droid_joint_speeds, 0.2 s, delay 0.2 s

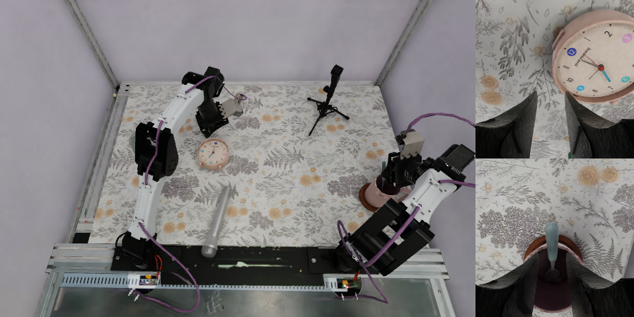R joints -50 72 55 -48 -42 -55, 242 -448 143, 72 20 -67, 26 -96 0, 28. L joints -22 136 130 -77 7 48, 433 133 86, 7 -16 -98, -94 -33 -1, 28. Camera -183 -4 945, 51 3 -86, 2 -100 -2

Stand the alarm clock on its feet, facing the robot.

[-0.01, 0.01, 0.01, -0.01, 0.00, -0.01, 0.64, 0.00, 0.01, -0.14, 0.15, 0.00, 0.00, 0.68]
